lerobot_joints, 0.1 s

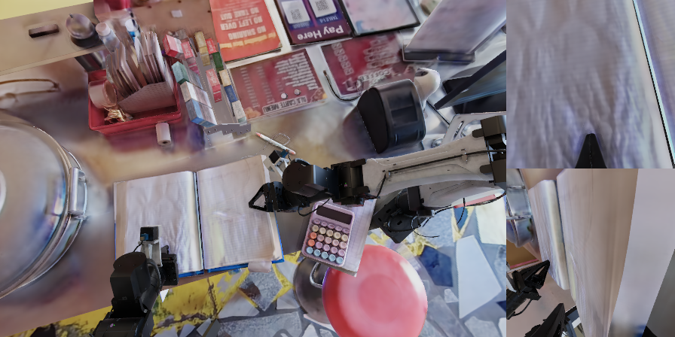R joints 50 90 39 9 -7 83, 241 -79 223, 38 65 -66, -33 -57 -75, 54. L joints -36 92 41 -2 1 1, 302 179 183, 47 -36 -81, -61 -79 0, 0. Camera 154 4 910, 24 -18 -95, -62 -79 -1
{"right_j1.pos": 50.2, "right_j2.pos": 89.7, "right_j3.pos": 39.2, "right_j4.pos": 8.7, "right_j5.pos": -7.4, "right_j6.pos": 82.9, "right_grip.pos": 58, "left_j1.pos": -35.8, "left_j2.pos": 92.1, "left_j3.pos": 40.7, "left_j4.pos": -2.4, "left_j5.pos": 1.2, "left_j6.pos": 1.2, "left_grip.pos": 0}

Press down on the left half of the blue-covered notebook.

{"right_j1.pos": 50.5, "right_j2.pos": 86.9, "right_j3.pos": 49.2, "right_j4.pos": -6.1, "right_j5.pos": -6.9, "right_j6.pos": 83.7, "right_grip.pos": 58, "left_j1.pos": -35.8, "left_j2.pos": 92.9, "left_j3.pos": 39.8, "left_j4.pos": -2.9, "left_j5.pos": 1.5, "left_j6.pos": 1.1, "left_grip.pos": 0}
